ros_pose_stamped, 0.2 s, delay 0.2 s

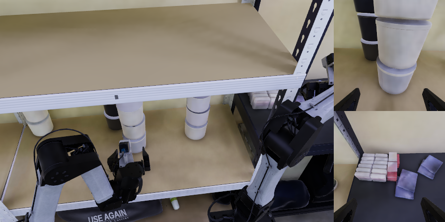R 276 -592 299, 84 0 -54, 0 -100 -1, 95. L 272 36 73, 99 -6 -13, -6 -100 5, 94. Camera -346 -19 880, 71 -9 -70, -13 -99 0
right_pose: {position: {x: 0.2758, y: -0.5922, z: 0.2985}, orientation: {x: -0.878, y: 0.003, z: -0.479, w: 0.003}}
right_gripper: {position: 0.0946}
left_pose: {position: {x: 0.2720, y: 0.0358, z: 0.0730}, orientation: {x: 0.753, y: -0.003, z: 0.657, w: 0.039}}
left_gripper: {position: 0.0942}

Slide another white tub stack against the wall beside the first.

right_pose: {position: {x: 0.2758, y: -0.5921, z: 0.2987}, orientation: {x: -0.878, y: 0.003, z: -0.479, w: 0.003}}
left_pose: {position: {x: 0.2680, y: 0.0273, z: 0.0562}, orientation: {x: 0.762, y: -0.033, z: 0.646, w: 0.016}}
left_gripper: {position: 0.0946}
